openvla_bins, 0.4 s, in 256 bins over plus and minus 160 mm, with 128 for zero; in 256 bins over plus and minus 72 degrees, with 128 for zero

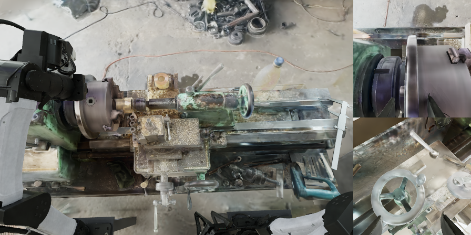R 93 315 690, -44 -42 79, -80 -21 -56, 65. L -284 -78 622, -2 -4 100, 100 -2 2, 35. Camera 1766, -1 -39 -92

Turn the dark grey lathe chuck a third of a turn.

128 128 128 128 128 128 177 128 128 129 128 128 128 100
